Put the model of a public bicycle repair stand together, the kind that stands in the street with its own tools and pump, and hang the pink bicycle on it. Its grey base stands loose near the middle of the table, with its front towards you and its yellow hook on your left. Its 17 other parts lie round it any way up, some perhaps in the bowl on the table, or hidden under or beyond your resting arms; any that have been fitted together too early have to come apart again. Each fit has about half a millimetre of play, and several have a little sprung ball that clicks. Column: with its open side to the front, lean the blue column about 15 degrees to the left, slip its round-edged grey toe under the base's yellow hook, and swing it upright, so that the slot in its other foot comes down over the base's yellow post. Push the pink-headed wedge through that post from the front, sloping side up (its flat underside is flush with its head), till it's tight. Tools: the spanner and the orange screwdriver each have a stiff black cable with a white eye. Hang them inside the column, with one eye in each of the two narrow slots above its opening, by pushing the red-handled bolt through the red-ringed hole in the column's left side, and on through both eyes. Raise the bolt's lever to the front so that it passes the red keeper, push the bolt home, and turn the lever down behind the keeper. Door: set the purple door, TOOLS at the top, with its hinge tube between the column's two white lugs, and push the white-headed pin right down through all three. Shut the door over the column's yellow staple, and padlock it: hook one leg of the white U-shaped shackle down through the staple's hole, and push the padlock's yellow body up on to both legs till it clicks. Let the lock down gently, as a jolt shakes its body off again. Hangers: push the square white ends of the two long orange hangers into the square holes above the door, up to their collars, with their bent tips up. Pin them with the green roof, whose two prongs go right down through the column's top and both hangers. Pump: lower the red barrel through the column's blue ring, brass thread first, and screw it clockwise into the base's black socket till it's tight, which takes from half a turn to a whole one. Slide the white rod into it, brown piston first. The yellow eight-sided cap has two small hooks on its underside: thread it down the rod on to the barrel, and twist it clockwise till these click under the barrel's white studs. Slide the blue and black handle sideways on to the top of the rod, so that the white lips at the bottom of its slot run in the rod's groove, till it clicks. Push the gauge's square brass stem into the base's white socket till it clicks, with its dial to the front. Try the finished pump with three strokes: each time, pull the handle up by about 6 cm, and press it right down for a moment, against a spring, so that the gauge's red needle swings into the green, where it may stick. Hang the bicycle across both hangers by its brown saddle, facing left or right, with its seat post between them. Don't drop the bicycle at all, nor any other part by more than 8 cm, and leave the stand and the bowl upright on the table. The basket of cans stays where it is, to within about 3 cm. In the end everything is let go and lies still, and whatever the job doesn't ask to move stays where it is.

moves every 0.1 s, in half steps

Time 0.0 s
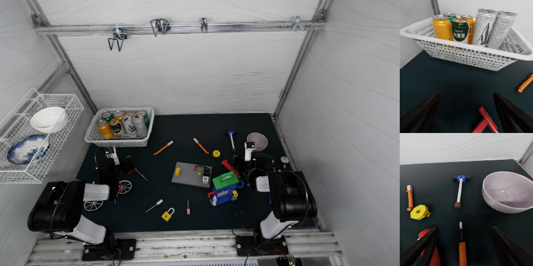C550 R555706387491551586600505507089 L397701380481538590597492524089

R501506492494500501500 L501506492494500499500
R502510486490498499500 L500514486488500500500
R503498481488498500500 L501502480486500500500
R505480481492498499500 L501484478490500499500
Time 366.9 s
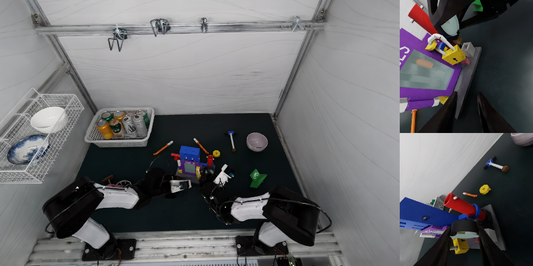C550 R509693358489530595570570486043 L481706348572551546518551416033

R500500502503504506490
R500510500503504504490
R502522500500506502490
R502524498500506498490
R502518498
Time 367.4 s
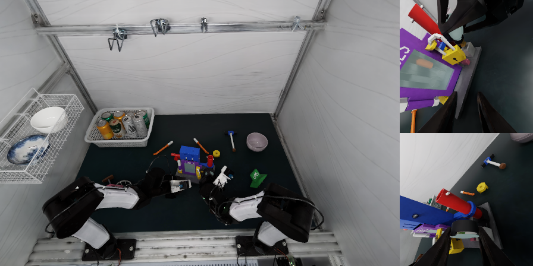C550 R509697358490532594571569485043 L481706348572551546518551416033

R500506500
R502500502503504504490
R502496502503504504490
R502496502503504504490
R502496502
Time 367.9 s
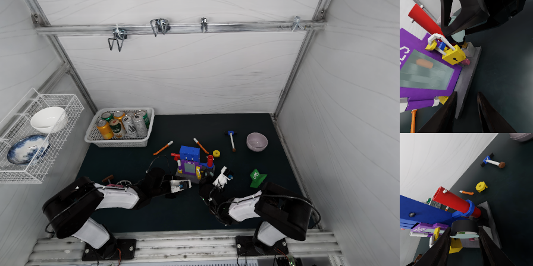C550 R509697358490532594571569484043 L481706348572551546518551416033

R502496502
R502496502
hold
hold
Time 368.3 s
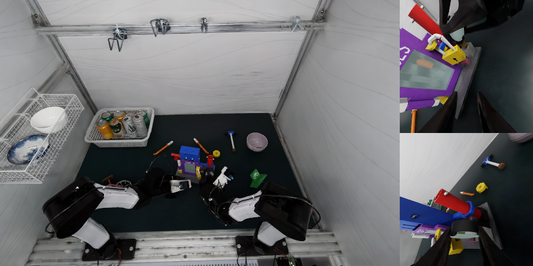C550 R509697358491531595569570484043 L481706348572551546518551416033

hold
hold
hold
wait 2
R498500498502500500490
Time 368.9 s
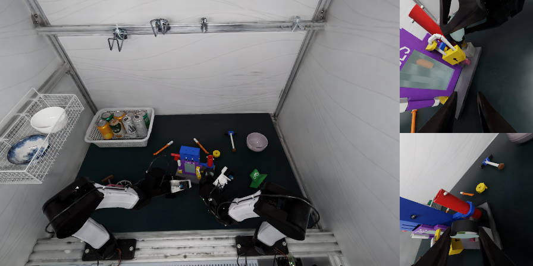C550 R509697358491530595569570484043 L481706348572551546518551416033

R496498499502500502490
R496504499
R500510500
R502514500500500498490
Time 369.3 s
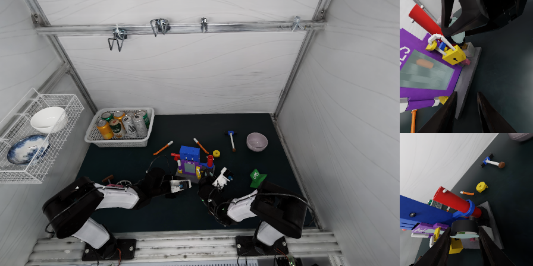C550 R509698358491530595569570484043 L481706348572551546518551416033

R504512499
R500506500
hold
hold
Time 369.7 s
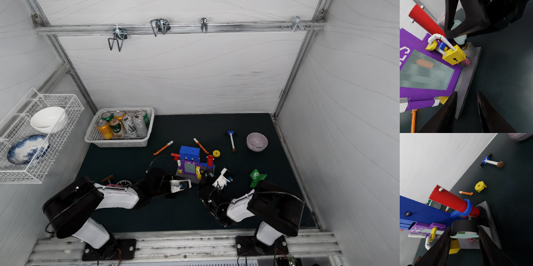C550 R509699358492530595569570484043 L481706348572551546518551416033

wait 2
R500500502500500500490
R501500504503500504490
R503506504500500502490
R503514504
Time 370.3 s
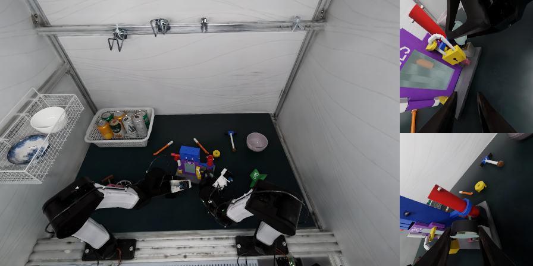C550 R509700358491529595569571485043 L481706348572551546518551416033

R502518500497500496490
R502526500495498493490
R505534495490496487490
R509540493488496484490
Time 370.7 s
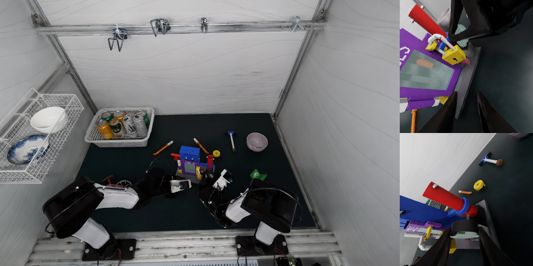C550 R509701357491529595569571484043 L481706348572551546518551416033

R511540490488496484490
R513544488485496482490
R513542488485496482490
R513542488485496482490
R513542490485496482490
R513542490485496482490
R513542488485496482490
R513542488485496482490
R513542490485496482490
R513540490487496482490
R509526493492498489490
R506512497497500494490
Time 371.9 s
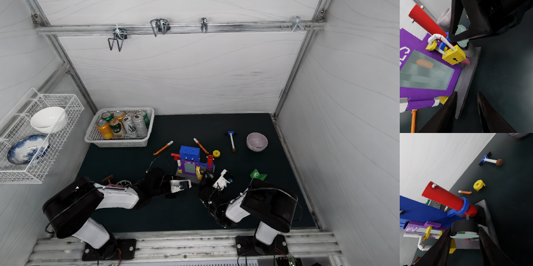C550 R509701357491529595569571484043 L481706348572551546518551416033

R501510496497500496490
R495504497498498498490
R495504497498498498517
R498504498498498498517
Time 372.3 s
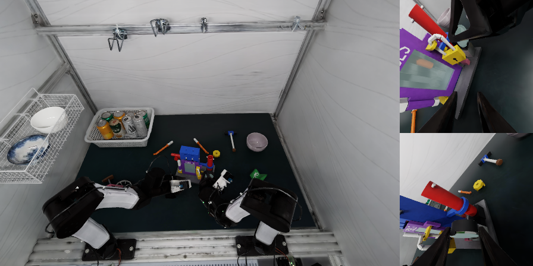C550 R509702357491530595569570484053 L481706348572551546518551416033

R498504498498500498512
R496498501
R494494501
R494492501
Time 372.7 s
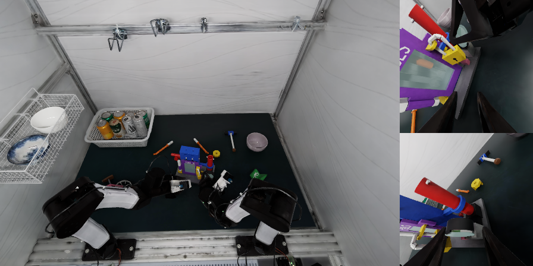C550 R510703357492532594571568483059 L481706348572551546518551416033

R503496494502504500500
R514500484499508496500
R514492470502506498500
R513480460502504502500
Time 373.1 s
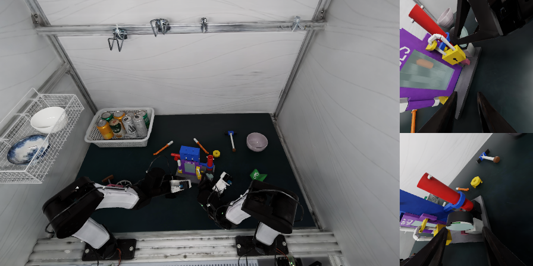C550 R509704353491532594572568483059 L481706348572551546518551416033

R509476462505502503500
R506472471505504505500
R510484484505506503500
R513490494502506502500
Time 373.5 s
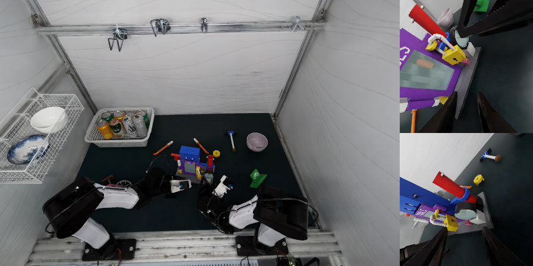C550 R508701349488531594570570485059 L481706348572551546518551416033

R514494500502506500500
R512492500502506500500
R512490502504506501500
R510490503504506501500
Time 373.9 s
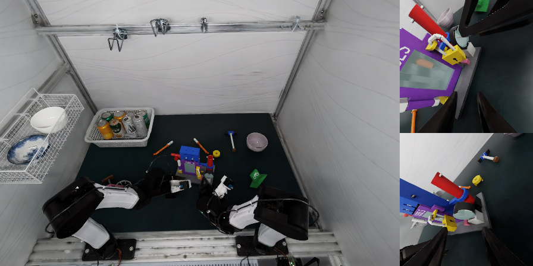C550 R509701349490531594570569485059 L481706348572551546518551416033

R508490501504504501500
R504492501
R502494502
hold
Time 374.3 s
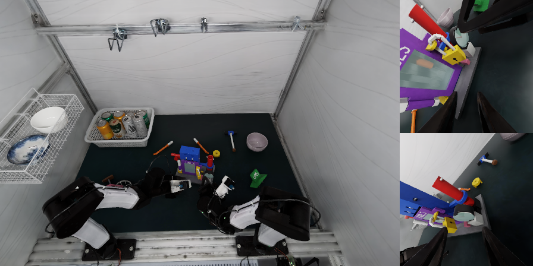C550 R510700349491530595570570484059 L481706348572551546518551416033

hold
hold
hold
hold
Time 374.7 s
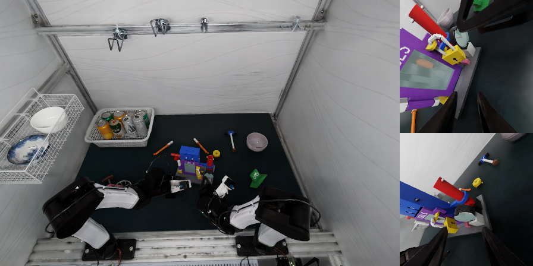C550 R509700349491530595569570485059 L481706348572551546518551416033

hold
hold
R519510491497502476492 L499496480487508496540
R540518484495504452492 L501494460477514491540
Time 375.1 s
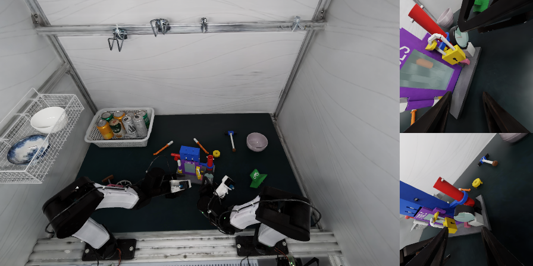C550 R510700349492530595572568484054 L481707348573552545517549415062

R552506479495500432484 L496462440467522478536
R553492475495494420484 L494426428463526465516
R549466491491490417488 L485380423461528451508
R545446508485488417500 L483356418458532443500
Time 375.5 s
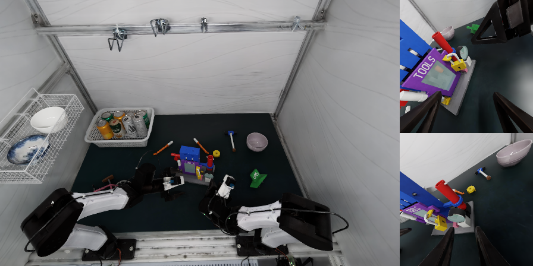C550 R517695346500532595589543486035 L479692343585541534519535408088

R544436542475490423500 L478340416457534439500
R546438568466490426500 L478332414459538437500
R547458590450490430500 L476332416463538438500
R542472601441486437500 L475326421468538440500
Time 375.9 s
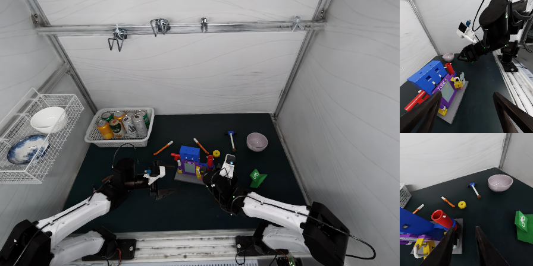C550 R526681360515541590597513478035 L474667334597515519517515403088

R536492612433482451500 L478348428475534449500
R532508615428478461500 L479372434478530459500
R526528616428474474500 L485412448482524472500
R520536616429472485500 L489444461485516482500
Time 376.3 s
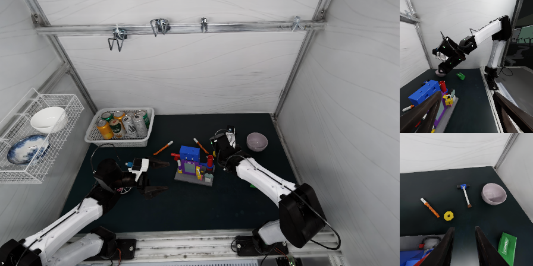C550 R535678383524562574597488479035 L471649327600495508508503400088

R516554613431470497500 L492472475491512491500
R513566611434470505500 L496486482493508495500
R514584599437470515500 L496496488496504499500
R514594591442472520500 L499500490
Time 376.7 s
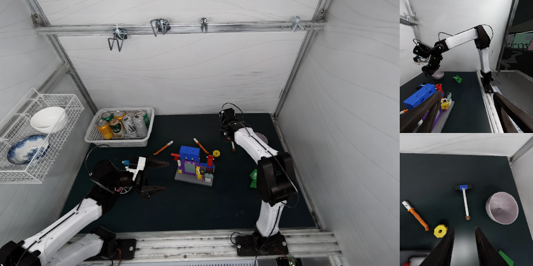C550 R541686406518581556598484491035 L470647326600492506506499400088

R515600581449476523500 L499502490
R515598577457478524500 L499502490
R510590559467482523500 L499502492
R507578548475486522500 L499502494
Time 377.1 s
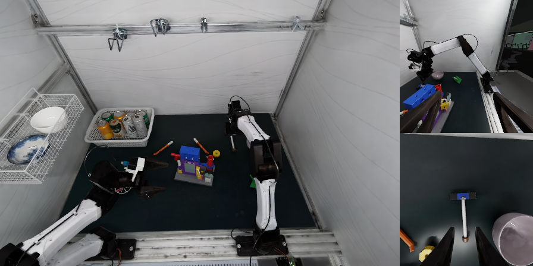C550 R547701421508591541600491500035 L470646325599491505505500400088

R498562527482490517500 L500504498
R492546517488494514500 L500506500
R488534504489496510500 L500504500
R490524501491496509500
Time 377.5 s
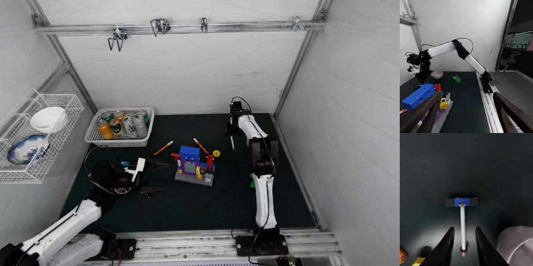C550 R547707424504593537600494503035 L470647325600492505505499400088

R492518499493498507500
R494516497493498507500
R494516497493500507500
R494516497493500507500
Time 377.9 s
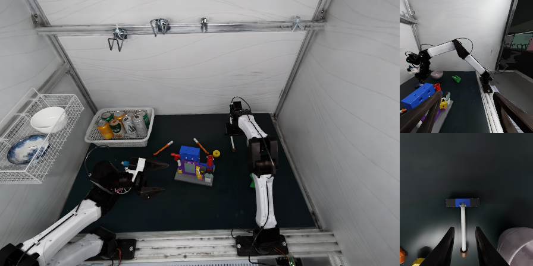C550 R547707424504593537600495503035 L470647325600492505505499400088

R494516497493500507500
R495514497495500507500
R497510496495500505500
hold
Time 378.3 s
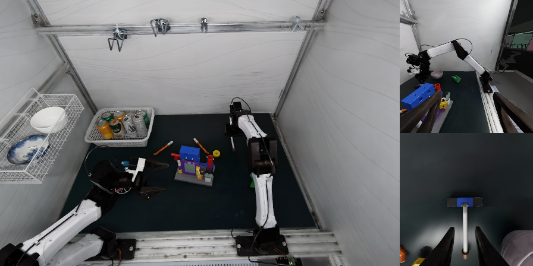C550 R546709424501594534600497504035 L470647325600492505505499400088

hold
hold
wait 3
R499508510504502501500
R498518518506502501500
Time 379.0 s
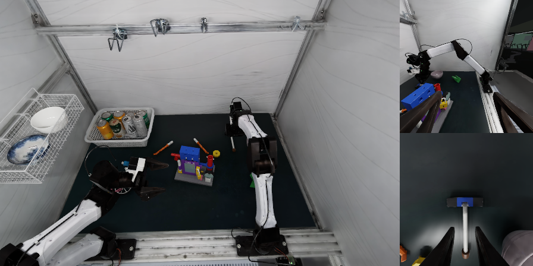C550 R546709424501594534600498504035 L470647325600492505505499400088

R499536520
R499552520502500502500
R500552514
R499546508498500500500
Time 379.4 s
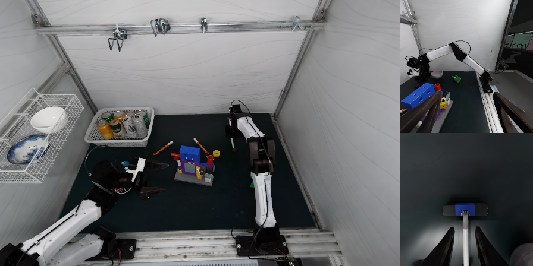C550 R546716426500594534600498504035 L470647325600492505505499400088

R501528506
R499516506
R501508508
R501506506
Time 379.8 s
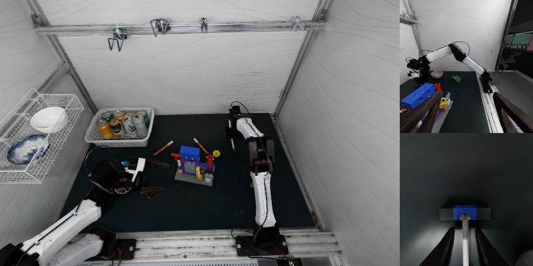C550 R546718426500594534600498504035 L470647325600492505505499400088

R501506506
R501504504
R501506504
R501504504
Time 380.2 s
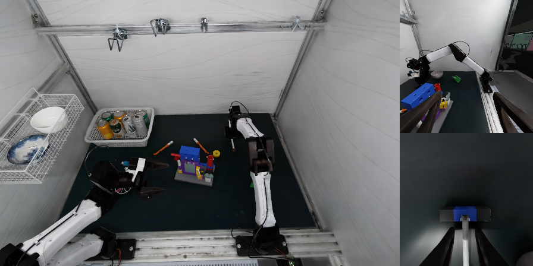C550 R546718427500594535600498504035 L470647325600492505505499400088

R500506502500500500495
R502506498500500500495
R502504498500500500491
R502502498500500500491
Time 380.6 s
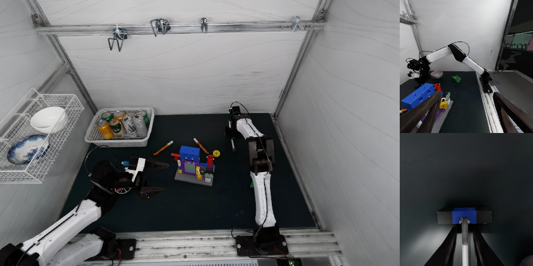C550 R546719427500594535600498504025 L470647325600492505505499400088

R500496498500500500491
R498498498500500500491
R498496498500500500491
R498498498500500500492
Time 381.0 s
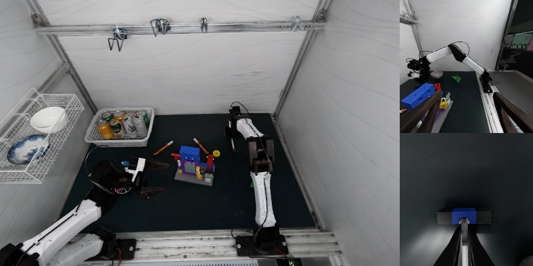C550 R546719427500594535600499504011 L470647325600492505505499400088

R500498498500500500494
R499498496498500498495
R500498498500500498495
R500498498500500500495
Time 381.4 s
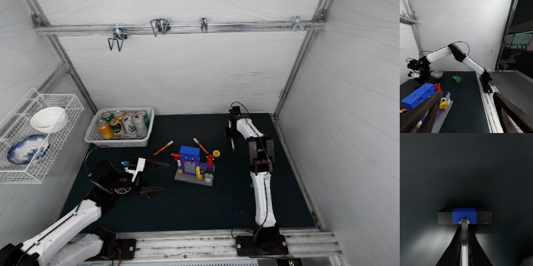C550 R546719427500594535600499504009 L470647325600492505505499400088

R499498496498500500506
R497498496
hold
hold
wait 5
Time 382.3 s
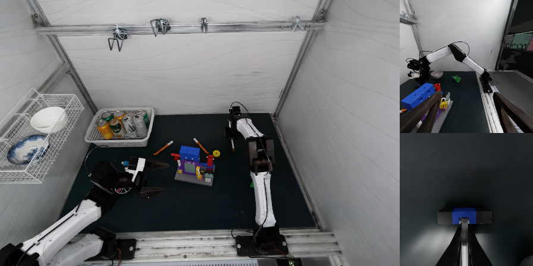C550 R546719427500594535600499503009 L470647325600492505505499400088

hold
hold
hold
hold
